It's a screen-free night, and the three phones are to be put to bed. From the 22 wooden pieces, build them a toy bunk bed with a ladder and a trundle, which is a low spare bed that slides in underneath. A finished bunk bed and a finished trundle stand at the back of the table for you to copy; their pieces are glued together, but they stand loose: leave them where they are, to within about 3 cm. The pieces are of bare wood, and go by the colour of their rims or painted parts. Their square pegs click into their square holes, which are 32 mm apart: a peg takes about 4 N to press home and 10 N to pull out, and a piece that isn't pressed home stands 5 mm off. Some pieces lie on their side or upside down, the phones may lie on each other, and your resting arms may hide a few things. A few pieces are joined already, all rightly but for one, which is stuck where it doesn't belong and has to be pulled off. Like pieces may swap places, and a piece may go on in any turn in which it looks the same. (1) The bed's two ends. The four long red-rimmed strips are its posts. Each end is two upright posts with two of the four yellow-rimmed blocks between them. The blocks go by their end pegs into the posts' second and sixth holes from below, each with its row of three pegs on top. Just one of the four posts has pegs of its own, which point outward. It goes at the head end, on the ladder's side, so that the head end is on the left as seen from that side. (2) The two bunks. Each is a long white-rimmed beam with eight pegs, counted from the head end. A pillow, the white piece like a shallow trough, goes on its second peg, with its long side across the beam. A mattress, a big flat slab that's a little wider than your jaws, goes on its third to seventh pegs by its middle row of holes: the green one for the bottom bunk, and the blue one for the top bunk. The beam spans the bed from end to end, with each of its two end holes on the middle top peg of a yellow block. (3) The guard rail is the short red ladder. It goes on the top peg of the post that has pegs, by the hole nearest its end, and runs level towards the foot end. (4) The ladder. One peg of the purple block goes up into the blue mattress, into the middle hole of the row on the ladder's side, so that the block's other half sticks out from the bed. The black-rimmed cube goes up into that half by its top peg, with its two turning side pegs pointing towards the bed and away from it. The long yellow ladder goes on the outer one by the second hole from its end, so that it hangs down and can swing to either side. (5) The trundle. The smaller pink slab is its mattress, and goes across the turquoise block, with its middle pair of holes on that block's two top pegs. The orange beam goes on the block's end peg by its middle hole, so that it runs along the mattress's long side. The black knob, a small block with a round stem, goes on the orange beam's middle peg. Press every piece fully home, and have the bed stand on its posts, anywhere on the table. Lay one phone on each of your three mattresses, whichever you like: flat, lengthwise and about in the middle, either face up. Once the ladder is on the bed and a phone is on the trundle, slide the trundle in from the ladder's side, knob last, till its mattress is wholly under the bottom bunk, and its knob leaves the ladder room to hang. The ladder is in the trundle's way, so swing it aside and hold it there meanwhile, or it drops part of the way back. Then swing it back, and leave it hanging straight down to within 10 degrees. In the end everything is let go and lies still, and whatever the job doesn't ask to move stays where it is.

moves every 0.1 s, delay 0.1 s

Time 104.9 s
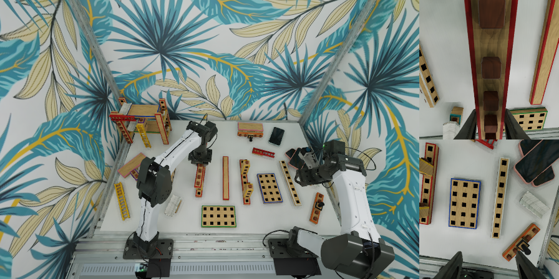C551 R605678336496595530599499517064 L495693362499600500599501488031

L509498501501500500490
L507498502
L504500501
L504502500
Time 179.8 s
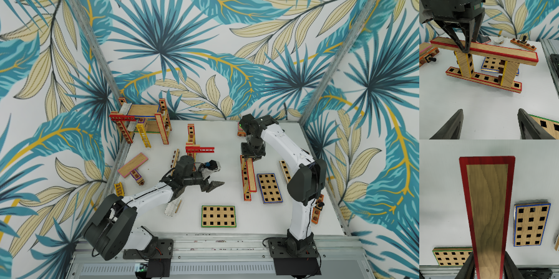C551 R552685365498600502600502497031 L518684344591534524526500403064

R496488517511496500490
R495486522515494501490
R492484527519493502490
R490481529522493502490
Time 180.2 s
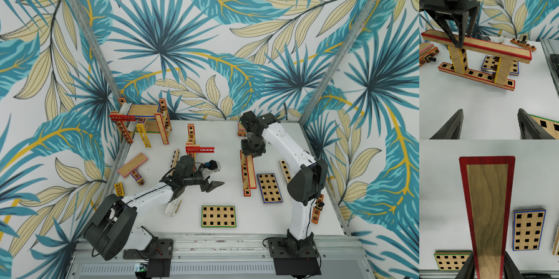C551 R552683369499600510600501499031 L518684344591534524526500403064

R490477527524493503490
R491475523524493503490
R491474522524493503490
R491473523525494503490
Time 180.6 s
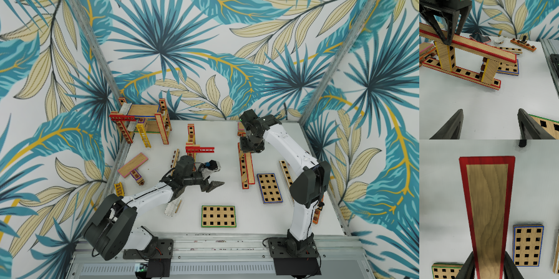C551 R551680375497597525600502504031 L518684344591534524526500403064

R490473524525494502490
R490473524525495502490
R489471524525495503490
R490469524526496503490
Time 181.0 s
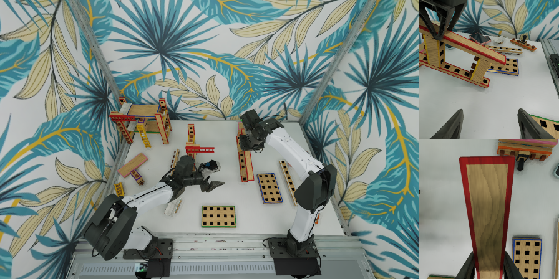C551 R550678379496592538600501508031 L518684344591534524526500403064

R491466524526496503490
R490464525528496504490
R490462526529497504490
R490459526531497504490
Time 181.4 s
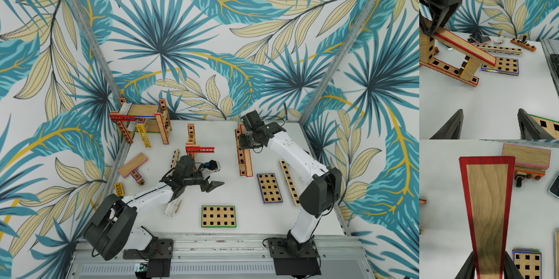C551 R549676383494586551599500512031 L518684344591534524526500403064

R490455527533498505490
R491453526535499505490
R491450526536500506490
R493450522537500506490
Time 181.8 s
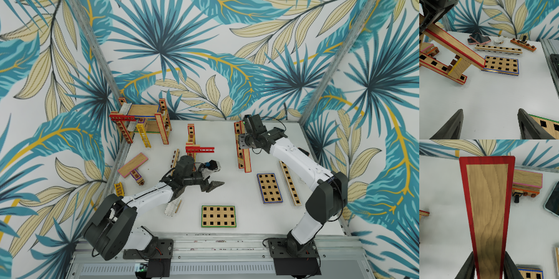C551 R548673386493575566599498514031 L518684344591534524526500403064

R494451519537501506490
R498452515536502506490
R499450513536502507490
R501446511537503509490
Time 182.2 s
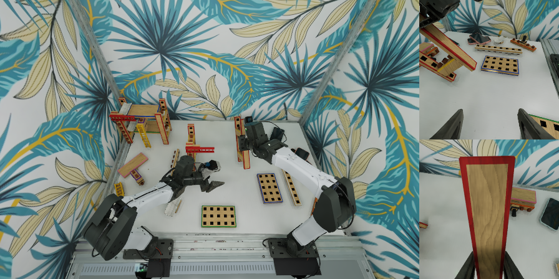C551 R548673388492561579599494514031 L518684344591534524526500403064

R503444508538504509490
R505442503539505510490
R508441499540506511490
R513445491541507512490
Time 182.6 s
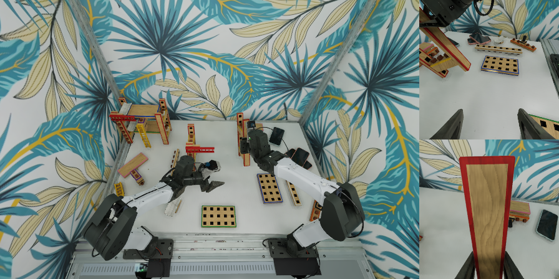C551 R551672387494543590599493511031 L518684344591534524526500403064

R518449485541508513490
R521460477538508512490
R523467472534507512490
R521467473531506511490
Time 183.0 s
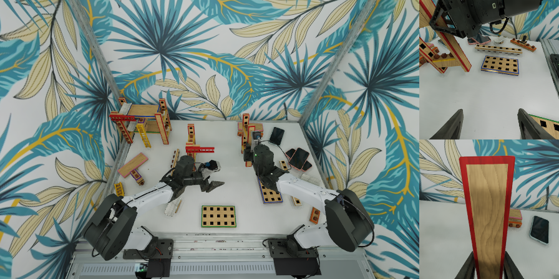C551 R556676381497525597600492505031 L518684344591534524526500403064

R519464476529505512490
R514460482527504512490
R512461484526503513490
R508464487524503512490
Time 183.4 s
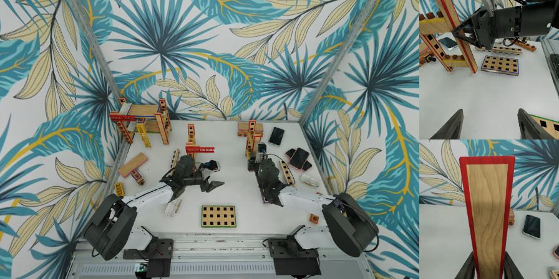C551 R561679375500515599600494501031 L518684344591534524526500403064

R506470490522502512490
R503487493516502508490
R503506495509501504490
R502501495508501504490
